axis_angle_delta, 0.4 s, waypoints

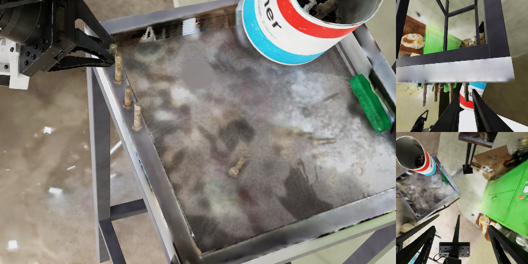R 276 -270 302, 48 0 -88, 2 -100 1, 95. L 414 170 54, 28 -76 -59, 93 35 -2, 24. Camera -7 16 692, 49 3 -87, 27 -96 12

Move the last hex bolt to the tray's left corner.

right position: 0.0 0.0 0.0
left position: 0.1 -1.0 8.5; rotation: 0.47 -0.83 -0.31 12.3; gripper: 2.4
